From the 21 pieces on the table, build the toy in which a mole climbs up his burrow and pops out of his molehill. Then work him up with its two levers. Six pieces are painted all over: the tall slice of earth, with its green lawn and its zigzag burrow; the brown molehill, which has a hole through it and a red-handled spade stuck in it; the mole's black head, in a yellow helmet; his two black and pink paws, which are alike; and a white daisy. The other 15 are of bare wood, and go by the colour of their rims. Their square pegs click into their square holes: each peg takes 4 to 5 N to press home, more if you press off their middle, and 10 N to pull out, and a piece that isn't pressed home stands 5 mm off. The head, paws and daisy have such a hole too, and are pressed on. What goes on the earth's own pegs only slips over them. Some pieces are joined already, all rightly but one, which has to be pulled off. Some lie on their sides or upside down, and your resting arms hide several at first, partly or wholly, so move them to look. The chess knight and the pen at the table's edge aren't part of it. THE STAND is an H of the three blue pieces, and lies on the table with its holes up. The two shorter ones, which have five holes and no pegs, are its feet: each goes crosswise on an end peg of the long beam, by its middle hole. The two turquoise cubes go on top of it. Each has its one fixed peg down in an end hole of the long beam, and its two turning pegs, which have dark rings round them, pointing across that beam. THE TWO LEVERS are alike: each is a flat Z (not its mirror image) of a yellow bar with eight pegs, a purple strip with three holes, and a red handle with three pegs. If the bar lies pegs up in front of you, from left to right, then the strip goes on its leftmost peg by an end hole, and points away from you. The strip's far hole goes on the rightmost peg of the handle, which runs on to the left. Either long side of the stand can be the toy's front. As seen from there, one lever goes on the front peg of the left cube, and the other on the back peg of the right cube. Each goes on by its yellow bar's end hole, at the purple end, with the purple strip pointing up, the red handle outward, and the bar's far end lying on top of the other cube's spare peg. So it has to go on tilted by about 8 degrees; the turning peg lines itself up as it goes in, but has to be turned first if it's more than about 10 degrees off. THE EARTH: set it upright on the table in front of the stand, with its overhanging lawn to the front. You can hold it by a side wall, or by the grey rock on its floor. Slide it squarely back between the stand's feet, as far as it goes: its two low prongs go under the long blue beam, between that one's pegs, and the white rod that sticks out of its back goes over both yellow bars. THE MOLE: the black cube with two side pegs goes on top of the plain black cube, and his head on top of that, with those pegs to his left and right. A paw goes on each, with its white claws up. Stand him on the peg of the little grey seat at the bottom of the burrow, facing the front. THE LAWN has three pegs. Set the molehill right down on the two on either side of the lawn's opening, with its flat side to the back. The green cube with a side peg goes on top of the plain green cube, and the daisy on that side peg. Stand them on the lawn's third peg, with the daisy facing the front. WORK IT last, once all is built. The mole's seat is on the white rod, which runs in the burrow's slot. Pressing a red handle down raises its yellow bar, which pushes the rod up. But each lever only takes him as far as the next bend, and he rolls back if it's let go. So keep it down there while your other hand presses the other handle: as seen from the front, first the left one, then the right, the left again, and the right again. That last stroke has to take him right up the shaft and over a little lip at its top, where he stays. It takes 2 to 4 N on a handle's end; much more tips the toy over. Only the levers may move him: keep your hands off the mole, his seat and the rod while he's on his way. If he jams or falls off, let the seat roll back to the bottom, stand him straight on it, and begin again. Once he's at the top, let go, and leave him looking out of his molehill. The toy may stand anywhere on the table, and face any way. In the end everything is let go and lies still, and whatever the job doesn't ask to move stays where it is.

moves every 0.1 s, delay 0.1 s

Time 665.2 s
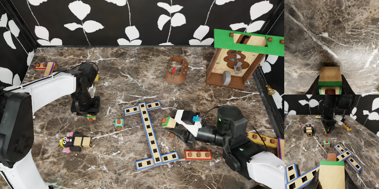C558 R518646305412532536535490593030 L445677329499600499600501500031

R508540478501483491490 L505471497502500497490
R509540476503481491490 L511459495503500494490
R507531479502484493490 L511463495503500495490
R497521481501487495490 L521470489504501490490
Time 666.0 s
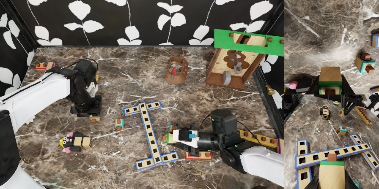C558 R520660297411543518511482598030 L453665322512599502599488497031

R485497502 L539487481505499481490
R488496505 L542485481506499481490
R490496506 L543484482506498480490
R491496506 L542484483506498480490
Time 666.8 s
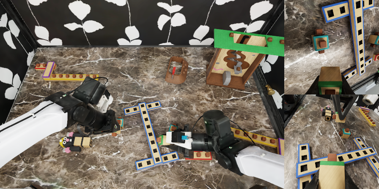C558 R515660296412544517510482598031 L475659306543590509590457494031

R496498504 L544481487507498477490
R496498503 L539483489507498479490
R496498503 L538481492507498478490
R496498503 L536480495507498477490
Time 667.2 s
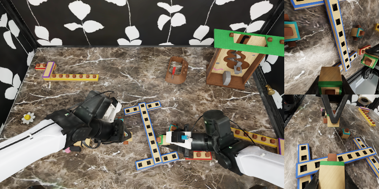C558 R515660297412544517510482598031 L485657299557581512582443491031

R496498503 L534480495507498478490
R496498503 L526481499506499483490
R496498503 L524481502507499483490
R497499502 L522482502507499483490
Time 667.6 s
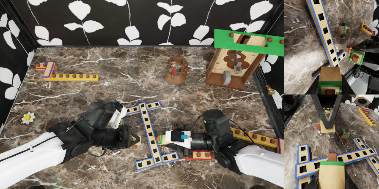C558 R515660297412544517510482598031 L492656296568572515573433491031

L521485499507500483490
L520483499506500484490
L517481502506500486490
L517481503507500485490
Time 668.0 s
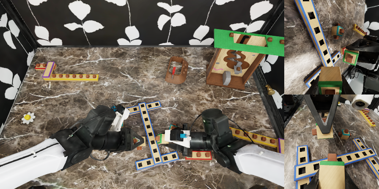C558 R514660297411543517510483598031 L496656295574565517567426490031

L516483502507500484490
L515485500507501485490
L515484501506501485490
L515483503507501485490
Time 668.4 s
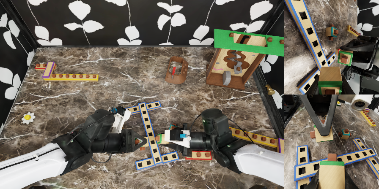C558 R514660297411544516510483598031 L499655294579558519560421488031

L512485503506501487490
L510487502505501489490
L509487502504501491490
L508488502504501493490
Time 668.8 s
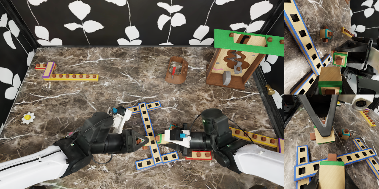C558 R514660297411543516510483598031 L500654295583551521554417486031

L506490501503501494490
L505492500503502495490
L505493499502502496490
L505493500502501496490
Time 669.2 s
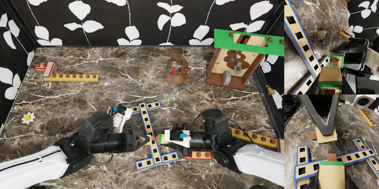C558 R514660297411543516510483598031 L501653295584549521553416485031

L504493500502501496490
L504493500502501496490
L504493500502501496490
L504493500502501496490
L504493500502501496490
L504494500502501497490
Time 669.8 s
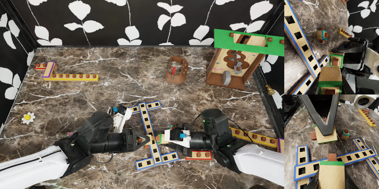C558 R514660297411544516510483598031 L501652295585548521552416485031

L503496500502501497490
L502498500
hold
hold
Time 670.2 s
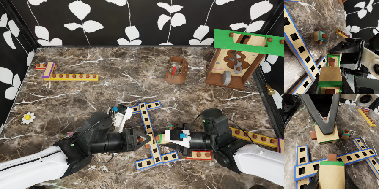C558 R514660297411544516510483598031 L502651295586546521550415483031

hold
hold
hold
hold
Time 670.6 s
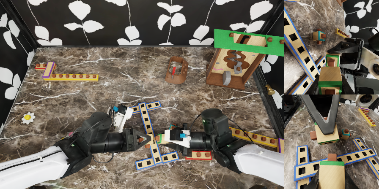C558 R514660297411544516510483598031 L502651295587545521549415483031

R495500501501499499490
R491499502
R489499502
R491499502
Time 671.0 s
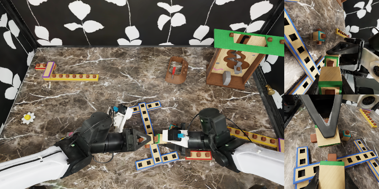C558 R512659297411544515508482598031 L502651295587545521549415483031

R492499502
R494498503
R495497503
R495497503
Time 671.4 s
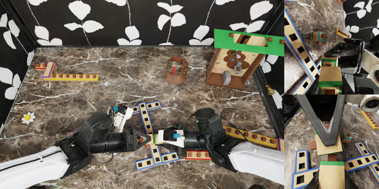C558 R509659297412544515508482598031 L502651295587545521549415483031

R495498502
R495497502
R496495503 L501498500
R496494503 L501497500
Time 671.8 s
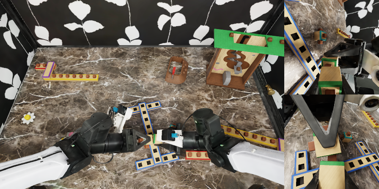C558 R509660297412546515509483598031 L502652295586546521550415483031

R496494503 L501497500
R496494503 L502497500
R496494502 L502497500
R496494502 L502497500
R497494502 L502496500
R497494502 L502497500
R497494502 L502497500
R497494502 L502497500
R497494502 L502497500
R497494502 L502497500
R497494502 L502497500
R496488497501496502490 L496508501498498503490
R495482491500494503490 L489520502496496507490
R495482492505496505490 L490519502496496507490
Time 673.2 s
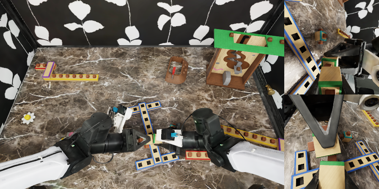C558 R509660297413547515509484598031 L502652295586546521550415484031

R495482493512499507490 L490518502496496507490
R495487490507497506490 L492512504498496505490
R496491487500493505490 L494506508500495503490
R497495484494490503490 L496500511502495501490
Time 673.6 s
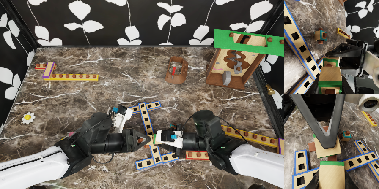C558 R509659297414547518511482598031 L502652295586546521550415484031

R497498482490488501490 L498495514504494500490
R497498481490488502490 L498494514504494500490
R496499482498492504490 L498494513504495500490
R496499482507496506490 L498494513504495500490
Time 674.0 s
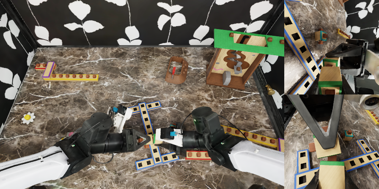C558 R509659297414549514509487599031 L502652295586546521550415484031

R496497484505495506490 L497498511503495501490
R496495486502494505490 L497500510502495501490
R496491490498493504490 L496501510502495502490
R496490491496492504490 L495504509502495502490
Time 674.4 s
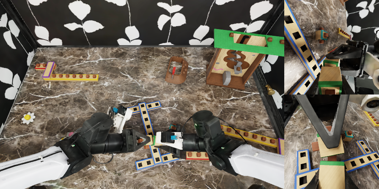C558 R509660296414547517509483598031 L502653295586547521550415485031

R496489491496492504490 L494505509501495503490
R496490493499494504490 L496504507501496502490
R497492494503496505490 L497503504501498502490
R497492494503496505490 L497503504501498502490
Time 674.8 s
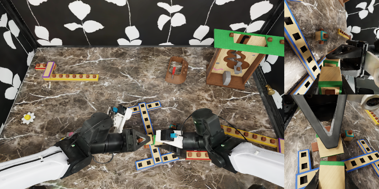C558 R509660296414549515509486599031 L502653295586547522550415484031

R497492494503495505490 L496504506501497502490
R497492493503495505490 L496503506501497502490
R497492493503495505490 L496503506501497502490
R497492493503495505490 L496504506501497502490
R497492493503495505490 L496504506501497502490
R496492494503495505490 L496503506501497502490
R497492494503496505490 L496504506501497502490
R497492494502496504490 L496504506501497502490
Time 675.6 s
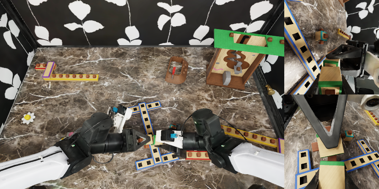C558 R509660296414548515509485598031 L502652295586547522550415484031

R497492494502496504490 L496504506501497502490
R497493494502496504490 L496504506501497502490
R497492494502496504490 L496504506501497502490
R497492494502496504490 L497504505501497502490
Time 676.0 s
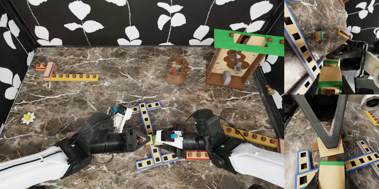C558 R509660296414548516509484598031 L502652295586547522550415484031

R497492494501496504490 L497504504
R497493494501496504490 L498503503
R497493494501496504490 L497503504
R497493494501496504490 L497503503
R496493493501496504490 L497503504
R496493493502495504490 L498503503
R497493494501496504490 L497503503
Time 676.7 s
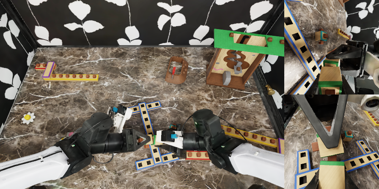C558 R509660296413547516509484598031 L502652295586547522550415484031

R497493494501496503490 L497503503
R497493494501496503490 L497503504
R497493494501496503490 L497503503
R494488495501493506490 L492514503498496505490
R492482497501491508490 L487524502495495509490
R492482497506494509490 L487524502495495509490
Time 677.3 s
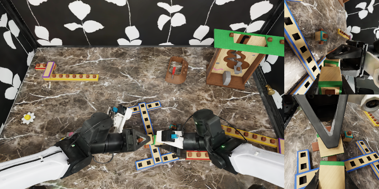C558 R509659296413547515509484598031 L502652295586547521550415484031

R491484498511498509490 L487523502495495509490
R492489494506496507490 L489516506498494507490
R493494490499493504490 L491509511500493505490
R495498487492490500490 L493501516503492503490
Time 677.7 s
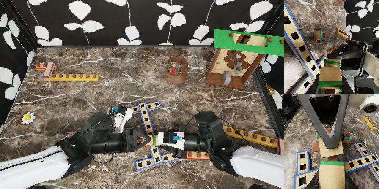C558 R509659296412543517509481598031 L502652295586546521549415484031

R495502483487488499490 L495495519505491501490
R495502482487488499490 L495494520505491500490
R495503483495493502490 L495494519505491501490
R495503482503497504490 L496494518505492500490
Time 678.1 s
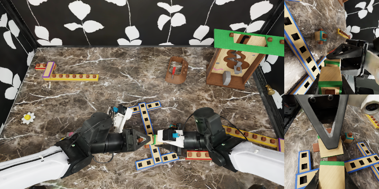C558 R509659296412546513506485599031 L502652295586546521550415484031

R494501484502496504490 L494499516503492502490
R494498486499494502490 L493503515502492503490
R494496489495492501490 L491506515502491504490
R494495489494491501490 L491508514501491505490
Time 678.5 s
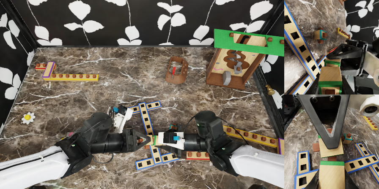C558 R509659296411543516508481598031 L502652295586546520550415484031

R494494490493491501490 L490510513501491505490
R495495491495493502490 L492508511500493504490
R495496493498495502490 L494506509500494504490
R495497495500497503490 L495505507500495503490
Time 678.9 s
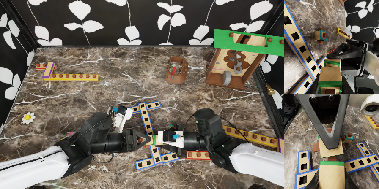C558 R509659296412545514507483598031 L502652295586546521550415484031

R495496495500497503490 L495505507500495503490
R495496495500497503490 L495505507500495503490
R495497495500497502490 L495505507500495503490
R495497495500497502490 L495505507500495503490
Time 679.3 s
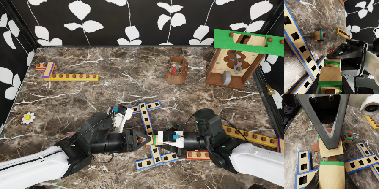C558 R509659296412545514507483598031 L502652295586546521550415484031

R495497494500497502490 L495505507500495503490
R495497495500497502490 L495505507500495503490
R495496495500497502490 L495505507500495503490
R495496495500497502490 L495505507500495503490
R495497495500497502490 L495505507500496503490
R495497494500497502490 L495505506500496503490
R495497494499497502490 L495505506500496503490
R495497494499496502490 L495505505500496503490
R495497493499496502490 L495505505500496503490
R495497493499496502490 L495505505500496503490
R495497493499496502490 L495505505500496503490
R495497493499496502490 L495505505500496503490
R495497493499496502490 L495505505500496503490
R495497493499496502490 L495505505500496503490
R494495493500493502490 L495506506500496503490
R493492492500489502490 L494507508500495503490
R492493494502484505490 L496506506500496503490
R491493496503481509490 L497504504500497502490
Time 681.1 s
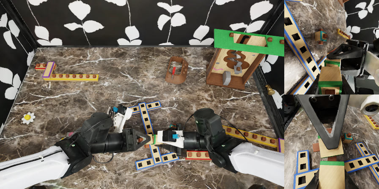C558 R509659297412545514506482598031 L502652296586546522550415484031

R490493496504479512490 L499503501500500501490
R491491496505479513490 L502500498500502499490
R491490495505482512490 L503498497500503499490
R492488495505484512490 L504496496500503498490
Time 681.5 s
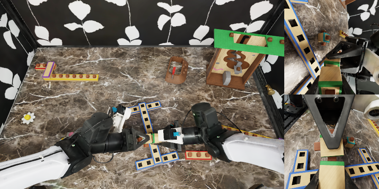C558 R508660298408540503494479598031 L501654296584548524552416486031

R488481492505486511490 L505497495500504498490
R484475489505487511490 L506497495500504498490
R482470487507484513490 L507497494500505498490
R479464485509479517490 L508498494500505498490
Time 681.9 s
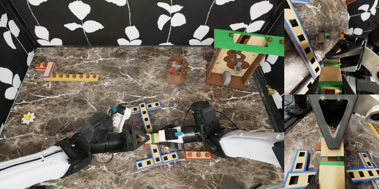C558 R507660298407537500490477597031 L501654296584548524552416486031

R479462484508483515490 L507498494500505498490
R479460483507488512490 L507498495500504498490
R481461482507487513490 L508497494500505498490
R481462483508484514490 L508497494500505498490
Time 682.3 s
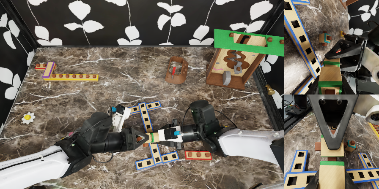C558 R507660299407537499490477597031 L501654297584548524553416486031

R486471485507486512490 L507498494500505498490
R490478488505489509490 L506497495500504498490
R490479488504489509490 L506497495500504498490
R493484490503491507490 L505497495500504498490
R495488492502493506490 L505496496500504498490
R497492493501494505490 L504496496500503497490
R498494493500495504490 L504496496500503497490
R500496494499496503490 L504496496500504497490
R501499495499497502490 L504495496500504497490
R502501495498498501490 L504495495500504497490
R501498494499497502490 L504496495500504497490
R499496493499496503490 L505496495500504498490
R499496493499496503490 L505496495500504498490
R499496494499496503490 L505496495500504498490
R499496494499496503490 L505496495500504497490
R499496494499496503490 L505496495500504497490
R499496494499496503490 L505496495500504498490
R499496494499496503490 L505496495500504498490
R499496494499496503490 L505496495500504498490
R499496494499496503490 L505496495500504497490
R499496494499496503490 L505496495500504497490
R499496494499496503490 L505496495500504497490
R499496494499496503490 L505496495500504498490
R499496494499496503490 L505496495500504498490
R499496494499496503490 L505496495500504497490
R494491493500492506490 L504498496500503498490
R489487492502488508490 L504499497500502499490
R484482491503484511490 L503501497500502500490
R480477490504481513490 L503502498499501500490
